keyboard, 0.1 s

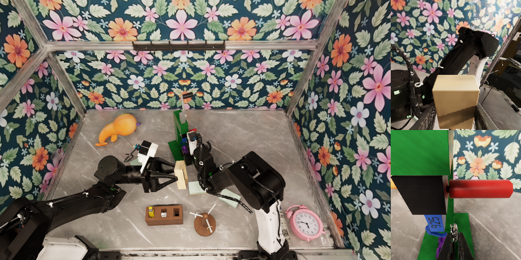R -32 777 562, -36 25 90, 93 0 38, 7. L -68 600 323, 99 -12 -4, -8 -37 -93, 46. Camera 885, -1 77 64, 100 1 0

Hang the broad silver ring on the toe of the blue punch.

R> x6 L> x3
